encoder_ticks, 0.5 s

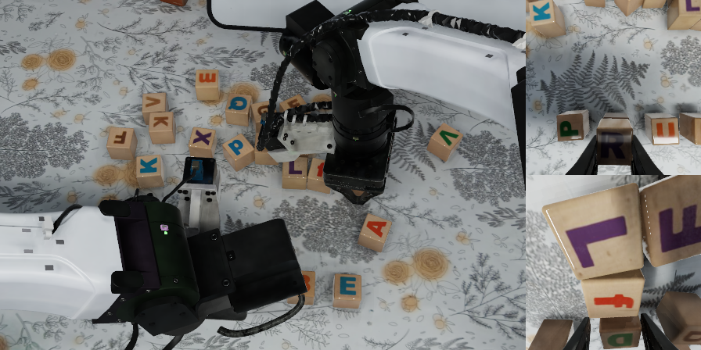R joints 39 120 89 -63 4 -41, 297 -79 23, -3 -11 -99, 99 -17 -1, 48. L joints -71 82 47 -47 -26 -69, 154 88 61, 46 1 -89, 0 -100 -1, 29. Camera -99 -1 724, 49 5 -87, 7 -100 -2
2496,3415,3058,1328,2096,1584,48,1237,2979,2587,1517,1750,1262,29

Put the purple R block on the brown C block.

2496,3415,3058,1329,2096,1581,48,1234,2984,2582,1525,1750,1258,48
